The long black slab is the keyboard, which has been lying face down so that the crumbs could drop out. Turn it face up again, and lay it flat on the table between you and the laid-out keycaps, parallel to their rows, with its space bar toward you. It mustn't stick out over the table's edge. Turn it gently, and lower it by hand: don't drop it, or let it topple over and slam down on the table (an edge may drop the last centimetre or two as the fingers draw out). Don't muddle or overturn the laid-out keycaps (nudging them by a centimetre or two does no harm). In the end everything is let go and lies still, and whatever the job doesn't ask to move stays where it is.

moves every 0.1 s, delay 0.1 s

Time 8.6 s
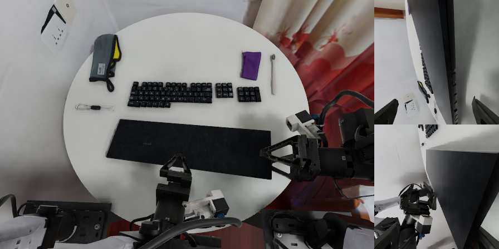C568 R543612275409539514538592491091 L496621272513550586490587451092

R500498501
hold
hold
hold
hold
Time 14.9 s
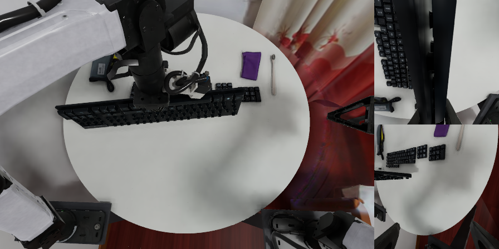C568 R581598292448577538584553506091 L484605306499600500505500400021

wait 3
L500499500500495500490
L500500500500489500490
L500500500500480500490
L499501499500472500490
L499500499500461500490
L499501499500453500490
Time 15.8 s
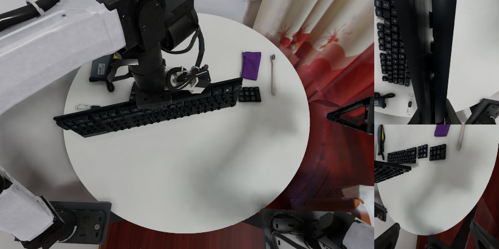C568 R581598292448577537584554507091 L484605306499600500522500402021

L499501499500446500490
L499501498499441500490
L499501498499438500490
L499501498499436501490
L499501499499436500490
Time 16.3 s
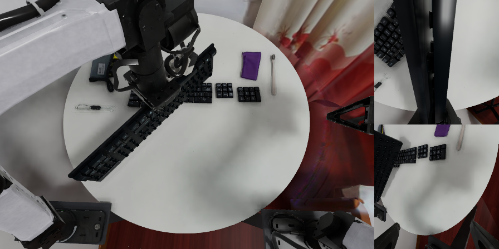C568 R581598292448577537584554507091 L484605305499600500576501435021

L500501500500435500490
L500501499500435500490
L499501499499435500490
L499501499499435500490
L499501499499435500490
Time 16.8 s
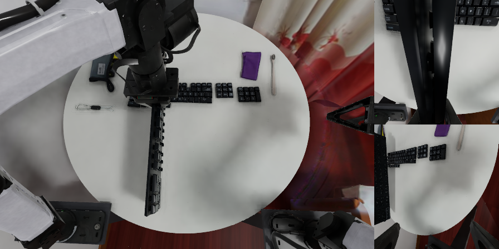C568 R581598292448577537584554507091 L484605305499600500600501505021

L499501499499435500490
L499501500499434500490
L499501500499437500490
L499501500500440500490
L499501500500447500490
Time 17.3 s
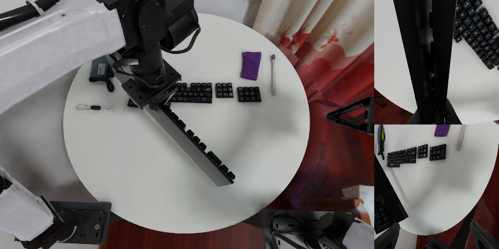C568 R581598292448577538584554507091 L484605305499600500569501572021

L498501500499453500490
L483504501499463499490
L469507503499470498490
L464508501498477498490
L460509499498481498490
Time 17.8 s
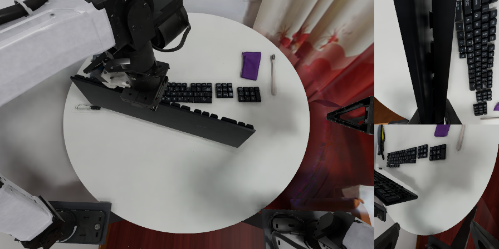C568 R581598292448577538584554507091 L480606307501600500527500596021

L460513499498482497490
L469512496497486498490
L480515494497491499490
L492519493497495499490
L495523492497497499490
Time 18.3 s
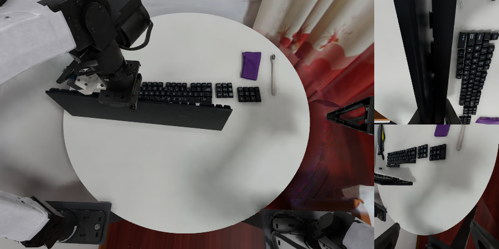C568 R581598292448577538584554507091 L469609309503600501511499599021

L494524492496497500490
L494522492497497500490
L494520492497497500490
L494518492497497500490
L494515492497497500490
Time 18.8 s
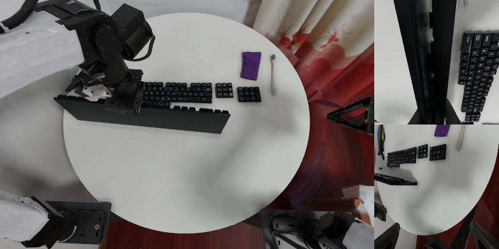C568 R581598292448577538584554507091 L468616309504600501511499599021

L495512493497497500490
L495510493497497500490
L495509493497497501517
L495509493497497501517
L495509493497497501514
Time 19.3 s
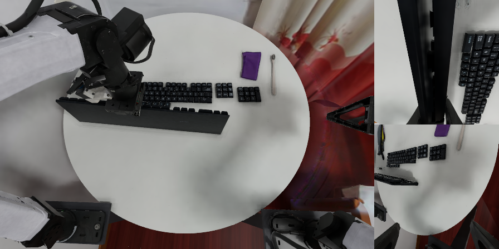C568 R581598292448577538584554507091 L468617309504600501510498599030

L495510493497497501500
L494510493496498501500
L495508495497498501500
L483504499
L470503500
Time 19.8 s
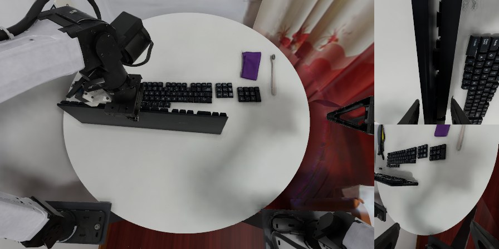C568 R581598292448577538584554507091 L467619307504600499508501600037

L462500502
L466499503501503500500
L472499503501505500500
L481501501500506500500
L484501501500506500500
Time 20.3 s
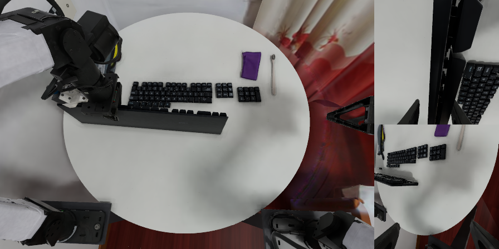C568 R581598292448577538584554507091 L453619308504600499503501600037

L486501500500505500500
L487500500500504500500
L489500500500504500500
L491500501500504500500
L491500500500504500500
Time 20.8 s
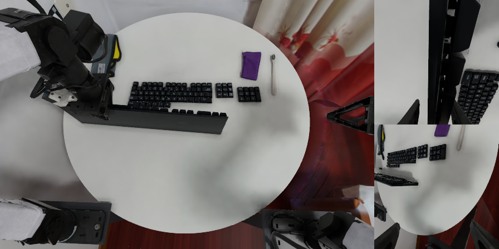C568 R581598292448577538584554507091 L448619309504600498504501600037

L491500500500504501500
L491500499500504501500
L493501499500503501500
L495501499500503501500
L497500499500503500463
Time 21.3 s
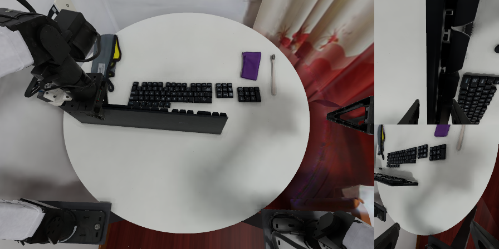C568 R581598292448577538584554507091 L445619309504600498505501600037

L498500499500503500463
L498500499500502501481
L498500500500501501480
L498500500500501501480
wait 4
L501495500
L503491501
L509490503
L515490504501500500490
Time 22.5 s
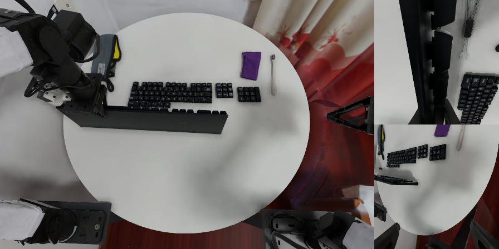C568 R581598292448577538584554507091 L445619308505600498507502600020

L526491507502498500490
L536492510502496499490
L543495510501494499490
L543496510500492497490
L537496509501492497490
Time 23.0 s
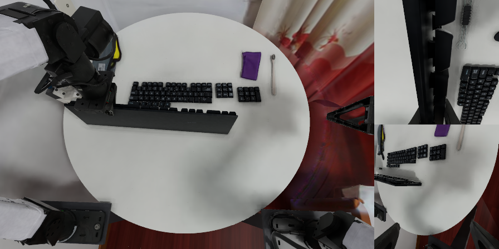C568 R581598292448577538584554507091 L452618309501600499507501600020

L532496508501493497490
L526500507501494497490
L523504507501495496490
L518503505501496497490
L517502505501496497490
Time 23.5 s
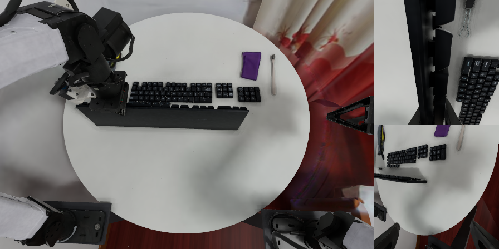C568 R581598292448577538584554507091 L458619310501600498504502600020

L515501502502498498518
L514502500505499499518
L513503496507501501515
L508503490507502503500
L505501490510504504512
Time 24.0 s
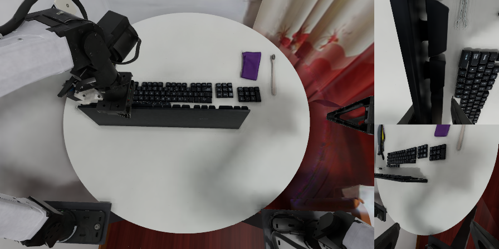C568 R581598292448577538584554507091 L462620310502600504506496600037

L504500490512506504512
L503500489514509504506
L504501488516512504500
L504501488518515504500
L504501487518517505500
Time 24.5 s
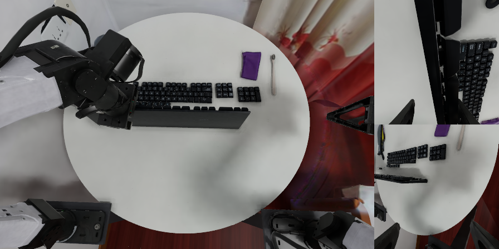C568 R581598292448577538584554507091 L464620306503597523517477596049

L503502488519517506514
L503502489519516506514
L502503489520516507507
L503503491521515507500
L503503491520515508509
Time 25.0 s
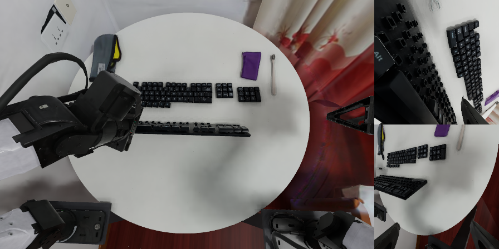C568 R581598292448577538584554507091 L466621300510588547539453579063

L502504491519515509508
L502506490519516510500
L502507489519517511500
L501509488517514511500
L500510488516511509500
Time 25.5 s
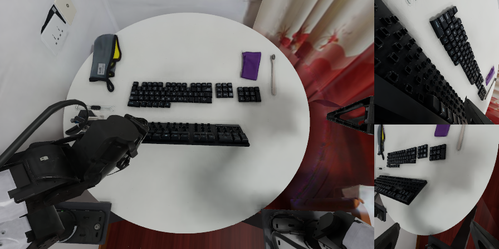C568 R581598292448577538584554507091 L469624295518574564557439554071

L499513489514506506500
L498516489512502504500
L497517492508499503500
L496518495505497502500
L497515497503496501500
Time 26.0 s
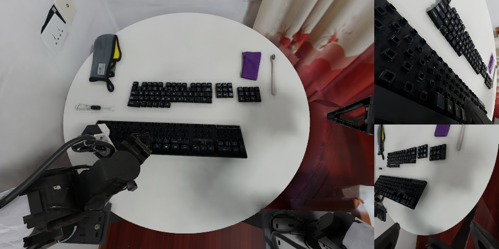C568 R581598292448577538584554507091 L469631289522566572565435539071

L498513497503497501500
L498508494503497500500
L497506491503497500500
L496502489503497500500
L495500488502496500500
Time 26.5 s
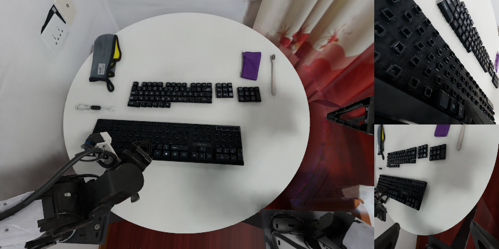C568 R581598292448577538584554507091 L468636286522565573566435538071

L494500485502496499500
L494499485502496498500
L495495491496496499500
L496490497489496501500
L504479503484497501520
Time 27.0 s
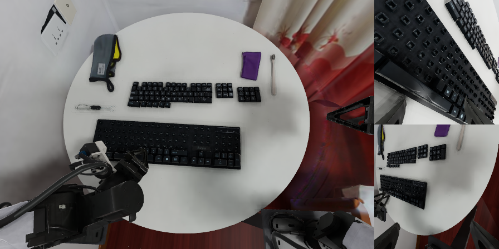C568 R581598292448577538584554507091 L464636281517568571569440541071

L514469508481499499520
L513463523485502499510
L507463536488505501500
L498462541492509502500
L493462540494512503500
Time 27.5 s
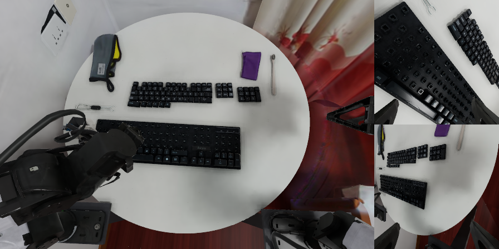C568 R581598292448577538584554507091 L460624291508581559567452557091

L485459536497514502500
L480456536498514502500
L475454534500514501500
L473452535502515500500
L474456532502515501500
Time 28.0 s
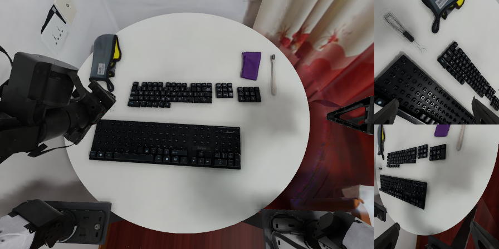C568 R581598292448577538584554507091 L446608306507583555571457556091

L476459531501515501500
L491472522501513500500
L503483514502511499500
L510492506500508498500
L509494505500505497500
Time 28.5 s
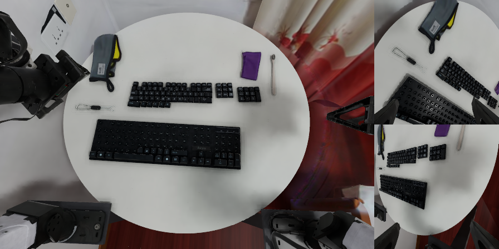C568 R581598292448577538584554507091 L436597314509583555578460548091

L507493506501503497500
L506493506501502497500
L505494505
L503496503
L502498501
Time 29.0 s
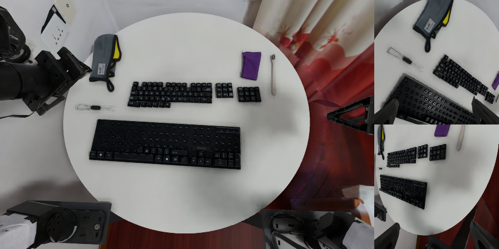C568 R581598292448577538584554507091 L438596315513583555579458545091

L501499501
hold
hold
hold
hold
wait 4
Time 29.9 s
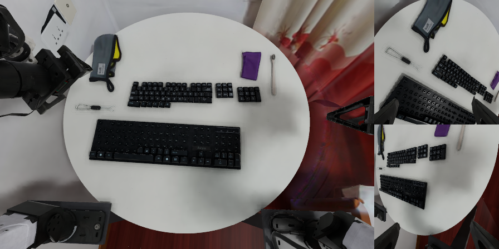C568 R581598292448577538584554507091 L438595316514583555578457545091

hold
hold
hold
hold
hold
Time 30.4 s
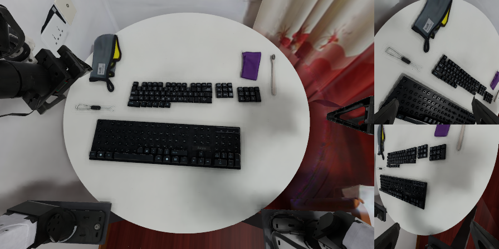C568 R581598292448577538584554507091 L438595316514583555578457545091

hold
hold
hold
hold
hold
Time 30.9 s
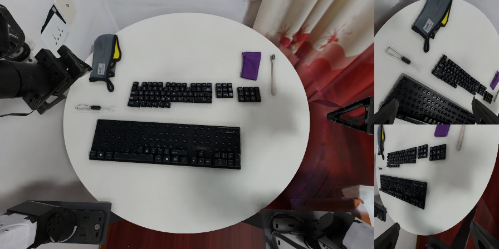C568 R581598292448577538584554507091 L438595316514583555578457545091

done
